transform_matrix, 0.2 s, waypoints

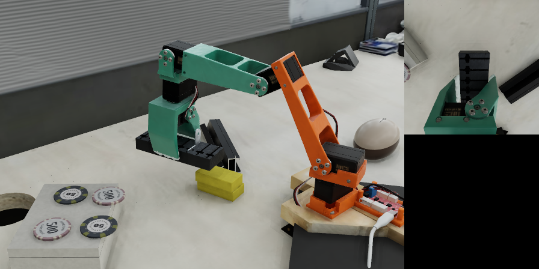R 202 -64 66, 7 -4 -100, -28 -96 2, 38. Camera 20 499 352, 22 -88 -42, -97 -24 -1
matrix: 0.958 -0.278 0.070 0.202 -0.276 -0.960 -0.042 -0.064 0.079 0.021 -0.997 0.066; gripper: 0.038

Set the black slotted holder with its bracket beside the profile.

matrix: 0.953 -0.300 0.050 0.181 -0.298 -0.954 -0.043 -0.085 0.061 0.026 -0.998 0.072; gripper: 0.000
